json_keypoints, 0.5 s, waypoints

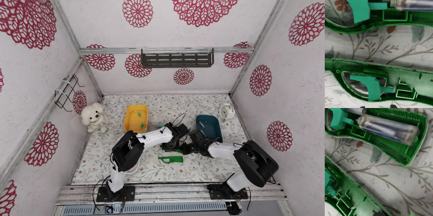R 248 -70 15, 29 58 -76, 38 -80 -47, 0. L 234 2 39, 8 1 -100, 1 -100 -1, 22. Camera -121 56 880, 64 -1 -77, -2 -100 0
{"right": {"points": [214.1, -139.3, 106.7, 244.6, -61.7, 19.9, 252.1, -77.6, 10.5]}, "left": {"points": [225.0, 1.0, 158.8, 234.4, -19.1, 39.0, 234.2, 23.3, 39.4]}}

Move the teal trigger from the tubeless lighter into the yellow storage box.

{"right": {"points": [214.5, -140.0, 104.8, 245.2, -62.5, 17.9, 252.7, -78.5, 8.6]}, "left": {"points": [227.0, 4.0, 143.3, 236.6, -16.1, 23.4, 236.1, 26.8, 23.9]}}
